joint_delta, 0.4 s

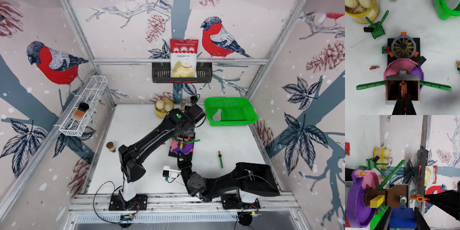R joints 83 97 32 68 66 -96, 195 27 194, 96 30 1, -2 3 100, 30. L joints -53 109 123 -81 -19 -36, 301 2 268, 48 -9 -87, -23 -97 -2, 3. Camera -127 74 901, 65 -1 -76, -1 -100 1

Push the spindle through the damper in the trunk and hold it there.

R534503506499538504470 L499470472525501505497
